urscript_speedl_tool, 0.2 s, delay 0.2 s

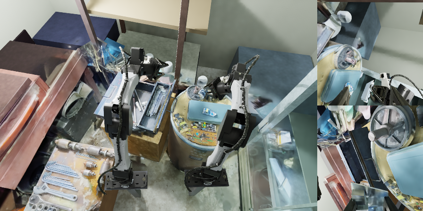R 237 789 586, -58 71 41, 49 70 -52, 32. L 22 730 681, 80 44 41, 35 -89 28, 54. Camera 1135, -1 85 53, 100 1 0

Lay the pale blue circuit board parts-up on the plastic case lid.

speedl(in_tool([0.022, 0.156, -0.008, -0.89, -0.15, -0.77]), a=5) # right
rq_move(182) # right
speedl(in_tool([0.102, -0.242, 0.033, 1.21, 0.04, 0.68]), a=5) # left
rq_move(106) # left
